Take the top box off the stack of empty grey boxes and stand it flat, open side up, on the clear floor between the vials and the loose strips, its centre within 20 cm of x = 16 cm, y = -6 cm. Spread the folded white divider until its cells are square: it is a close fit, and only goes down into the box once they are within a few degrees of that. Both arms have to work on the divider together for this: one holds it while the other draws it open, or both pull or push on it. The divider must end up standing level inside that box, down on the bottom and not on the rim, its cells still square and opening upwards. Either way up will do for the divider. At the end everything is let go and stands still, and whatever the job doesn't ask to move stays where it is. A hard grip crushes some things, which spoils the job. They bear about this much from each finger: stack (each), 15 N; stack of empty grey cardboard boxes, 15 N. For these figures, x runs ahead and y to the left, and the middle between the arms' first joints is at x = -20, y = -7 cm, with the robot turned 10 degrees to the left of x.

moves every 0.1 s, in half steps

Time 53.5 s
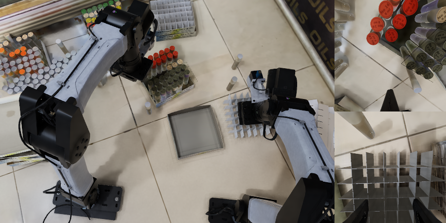C572 R563690309497596528600501509063 L474673329499600497590499456000

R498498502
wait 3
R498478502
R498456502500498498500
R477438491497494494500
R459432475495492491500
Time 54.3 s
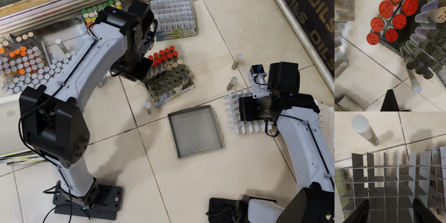C572 R560682310497595531599499513062 L474673329499600497590499456000

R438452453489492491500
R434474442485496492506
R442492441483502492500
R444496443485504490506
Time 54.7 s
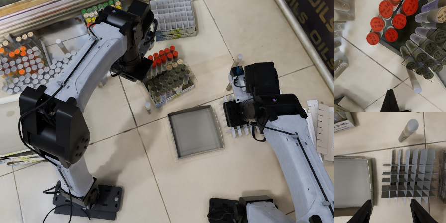C572 R547676304497596528597496522056 L474673329499600497590499456000

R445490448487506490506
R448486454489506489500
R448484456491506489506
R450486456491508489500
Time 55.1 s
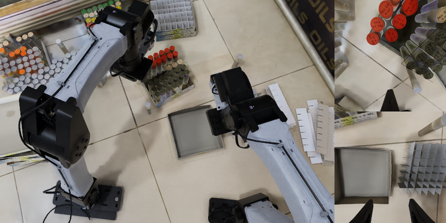C572 R535673297500597524596494527052 L474673329499600497590499456000

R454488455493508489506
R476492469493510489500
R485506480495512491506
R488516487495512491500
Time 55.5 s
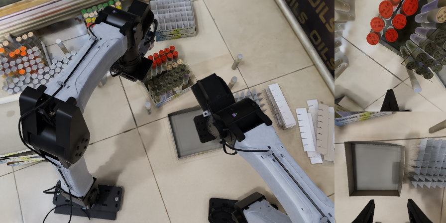C572 R528670293501597523596492528047 L474673329499600497590499456000

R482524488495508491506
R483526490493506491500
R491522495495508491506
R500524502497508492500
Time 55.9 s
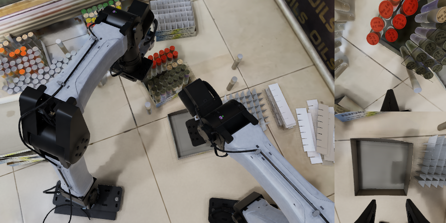C572 R524672291503598521596491528043 L474673329499600497590499456000

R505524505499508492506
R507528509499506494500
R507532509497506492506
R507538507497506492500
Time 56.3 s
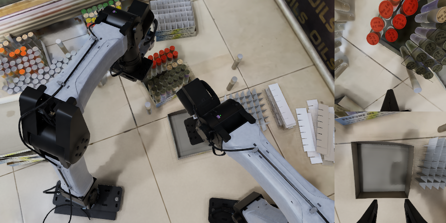C572 R523673292503598522596491527039 L474673329499600497590499456000

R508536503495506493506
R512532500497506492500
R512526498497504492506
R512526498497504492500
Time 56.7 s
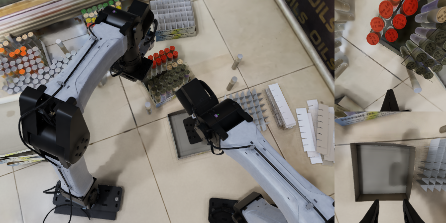C572 R523674293503598522596491527035 L474673329499600497590499456000

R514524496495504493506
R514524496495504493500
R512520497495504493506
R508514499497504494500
